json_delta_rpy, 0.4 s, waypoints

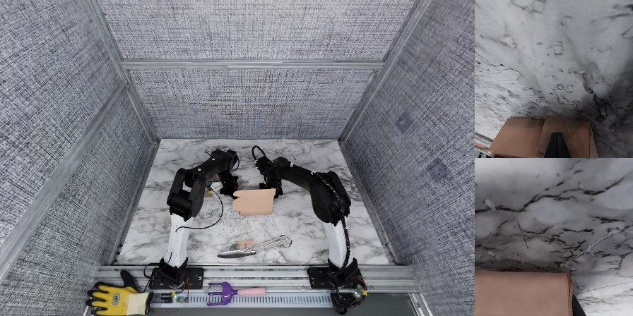R 331 -77 15, -7 5 -100, 5 -100 -5, 22. L 330 84 37, -25 -29 -92, 95 -25 -18, 0. Camera -124 72 881, 64 0 -77, 0 -100 0

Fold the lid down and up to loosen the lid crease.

{"right": {"position": {"x": 1.7, "y": -0.6, "z": -3.0}, "rotation": {"roll": -0.8, "pitch": -0.7, "yaw": -0.5}}, "left": {"position": {"x": 6.2, "y": -9.1, "z": 0.2}, "rotation": {"roll": -1.6, "pitch": -0.6, "yaw": 0.6}}}
